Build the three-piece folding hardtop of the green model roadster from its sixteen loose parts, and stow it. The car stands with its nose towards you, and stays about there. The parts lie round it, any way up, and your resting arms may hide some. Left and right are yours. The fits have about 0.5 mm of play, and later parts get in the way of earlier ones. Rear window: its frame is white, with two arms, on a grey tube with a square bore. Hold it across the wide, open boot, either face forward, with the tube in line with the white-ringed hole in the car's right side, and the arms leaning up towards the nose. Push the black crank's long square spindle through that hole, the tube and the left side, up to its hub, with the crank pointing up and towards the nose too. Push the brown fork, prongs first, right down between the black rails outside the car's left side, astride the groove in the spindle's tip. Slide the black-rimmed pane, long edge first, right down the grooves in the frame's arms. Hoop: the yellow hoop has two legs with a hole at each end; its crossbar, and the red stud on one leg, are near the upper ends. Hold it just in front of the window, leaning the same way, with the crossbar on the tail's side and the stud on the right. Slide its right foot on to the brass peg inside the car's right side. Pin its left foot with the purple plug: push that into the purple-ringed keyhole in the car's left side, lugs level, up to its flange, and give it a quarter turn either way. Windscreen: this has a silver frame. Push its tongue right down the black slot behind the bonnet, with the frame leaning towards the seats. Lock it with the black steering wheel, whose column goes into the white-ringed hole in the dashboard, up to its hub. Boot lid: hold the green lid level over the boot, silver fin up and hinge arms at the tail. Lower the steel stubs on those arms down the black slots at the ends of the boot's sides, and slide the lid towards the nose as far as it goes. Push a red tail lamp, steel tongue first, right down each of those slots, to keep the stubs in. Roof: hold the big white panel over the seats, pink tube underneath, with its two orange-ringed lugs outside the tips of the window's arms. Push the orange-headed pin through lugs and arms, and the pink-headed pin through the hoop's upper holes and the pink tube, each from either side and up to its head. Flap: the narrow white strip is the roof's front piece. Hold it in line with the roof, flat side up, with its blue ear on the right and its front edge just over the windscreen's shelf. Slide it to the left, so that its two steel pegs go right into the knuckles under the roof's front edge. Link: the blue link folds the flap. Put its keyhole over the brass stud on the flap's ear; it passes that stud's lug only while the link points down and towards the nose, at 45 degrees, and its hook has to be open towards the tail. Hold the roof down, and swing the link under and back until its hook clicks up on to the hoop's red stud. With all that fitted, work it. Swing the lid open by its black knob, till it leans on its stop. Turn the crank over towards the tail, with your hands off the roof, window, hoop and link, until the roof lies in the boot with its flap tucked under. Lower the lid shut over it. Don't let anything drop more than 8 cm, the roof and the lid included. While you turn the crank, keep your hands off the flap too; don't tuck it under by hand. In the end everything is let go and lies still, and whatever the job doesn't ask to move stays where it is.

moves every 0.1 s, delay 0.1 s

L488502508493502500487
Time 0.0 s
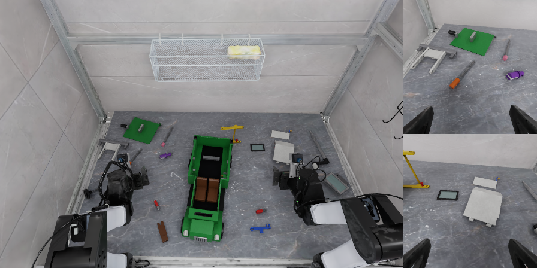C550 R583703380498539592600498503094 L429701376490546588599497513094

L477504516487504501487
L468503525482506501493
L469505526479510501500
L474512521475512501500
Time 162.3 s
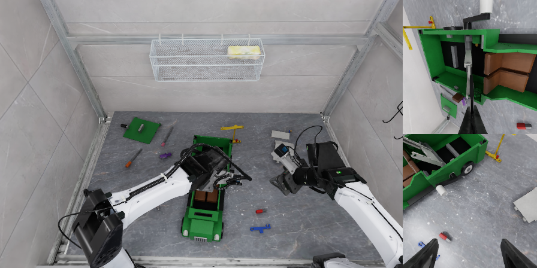C550 R562682356458575551576498565076 L503682363507583556488556418003

R465488492514511511500 L505497501501500497497
R464489493514512512500 L505497501
R465489493514512512500 L505497501
R470488495513512512500 L505497502
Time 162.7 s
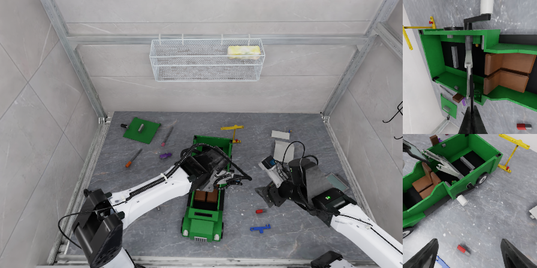C550 R548683349455567559577497563076 L503682363507583556488556418003

R474486498513513512500 L504497502
R476486499513513512500 L504497502
R476486497513512512500 L504497502
R476487497513512512500 L504497502
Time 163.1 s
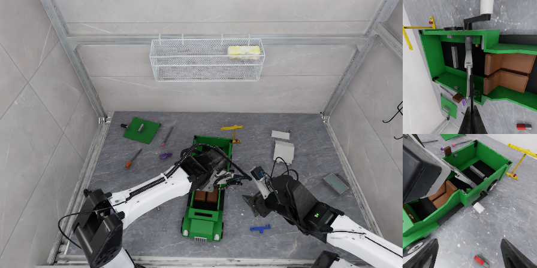C550 R539684344454560566580496560076 L503682363507583556488556418003

R475488497512511513500 L504497502
R475490496512511513500 L504497501
R476490496511511513500 L503497501
R475489495512511513500 L502498500
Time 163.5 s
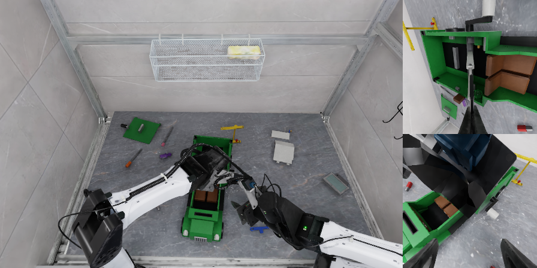C550 R529686340454552572582494557076 L504682364508582556489557419003

R475488496511511514500 L502498500
R475490494511511514500 L502498500
R476489494511511515500 L501499500
R476490493511511515500 L501499500
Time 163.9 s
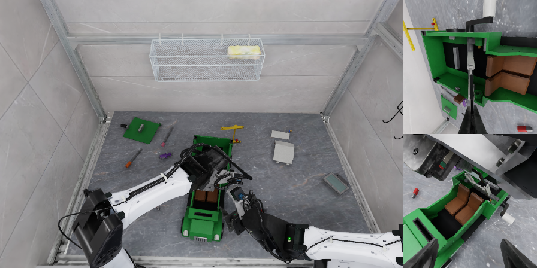C550 R520688336454544578584493553076 L504682364509582556490557419003

R477490493511510516500 L501499500
R477490492510510516500
R476489491510510516500
R484486495508508515500
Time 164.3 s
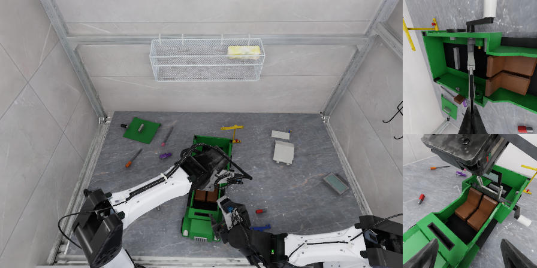C550 R512692332456535583587492549076 L504681364509582557490557419003

R485482497507508515500
R485479498506507516500
R482484495506506514500
R483488494505505513500
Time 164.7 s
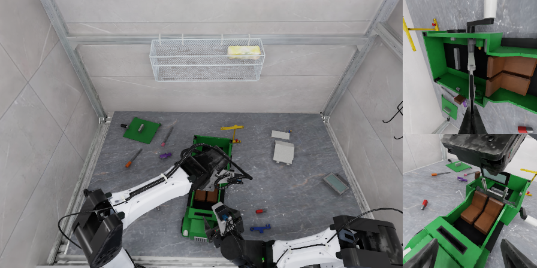C550 R507692330457528586589494546076 L504681364509582557490558419003

R486488495505505512500
R488486496504505512500
R489486496504504511500
R490487496503504510500
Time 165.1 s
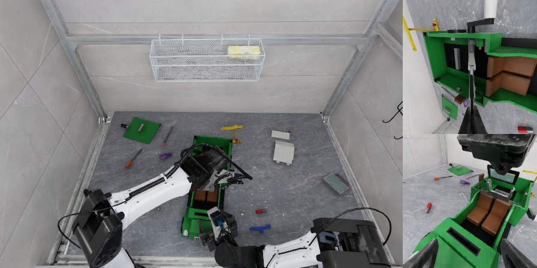C550 R504693329458523588590496544076 L504681364509582557490558419003

R491490496503504509500
R491491496503503508500
R494491497503503508500
R496489498502503507500
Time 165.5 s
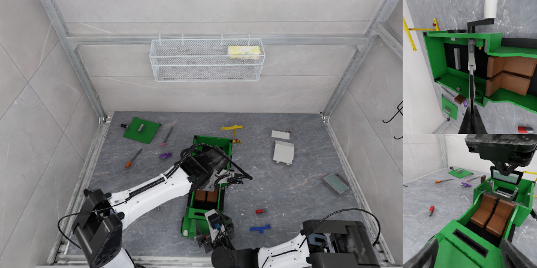C550 R502694328458521589590498543076 L504681364509582557490558419003

R497488498502502507500
R497488498501502506500
R497489498501502505500
R498490498501502505500
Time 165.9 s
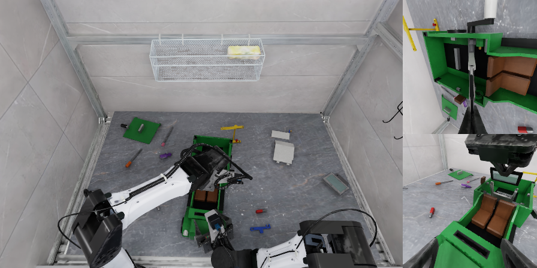C550 R501693328459520589591499542076 L504681364509582557490558419003

R498491498501502504500
R498492497501501504500
R498492497501501504500
R498492497501501504500
R498492498501501504500
R498492498501501504500
R499492498501501504500
R499493499501501504500
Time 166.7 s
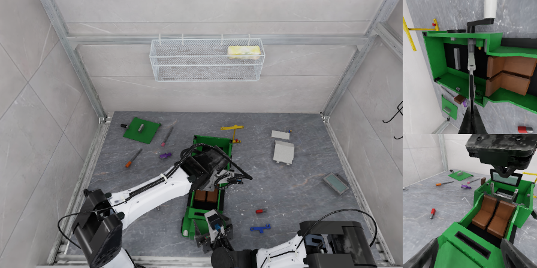C550 R501693328459519589591500542076 L504681364509582557490558419003

R499493499501501503500
R499494499501501503500
R499494499501501503500
R499494499501501503500
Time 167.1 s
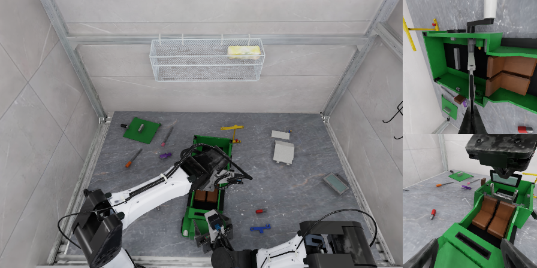C550 R501692328459518589591500542076 L504681364509582557490558419003

R499494499500501503500
R499495499
R499495499
R499495499
R499495499
R499495499
R500495499
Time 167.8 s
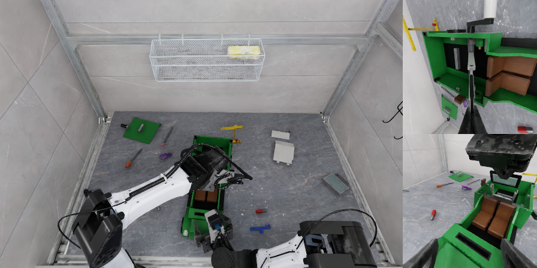C550 R501692328459518589591501542076 L504681364509582557490558419003

R500496499
R500497500
R500497500
R500497500
